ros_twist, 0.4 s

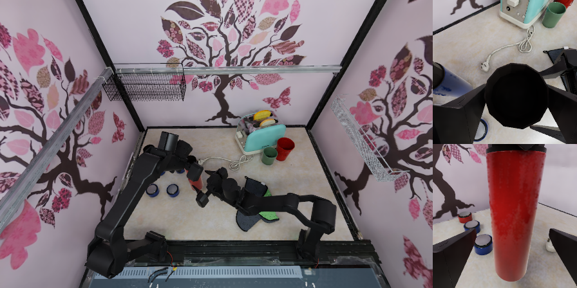R 261 129 175, 59 78 -18, 80 -60 1, 86. L 292 166 264, 51 -38 -77, -60 -80 1, 59. Camera -113 51 881, 63 0 -77, -1 -100 -1

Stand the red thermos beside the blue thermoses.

right_twist: {linear: {x: -0.001, y: 0.001, z: 0.002}, angular: {x: 0.02, y: 0.00, z: 0.01}}
right_gripper: {position: 0.086}
left_twist: {linear: {x: 0.027, y: 0.101, z: 0.000}, angular: {x: 0.00, y: 0.00, z: 0.40}}
left_gripper: {position: 0.044}
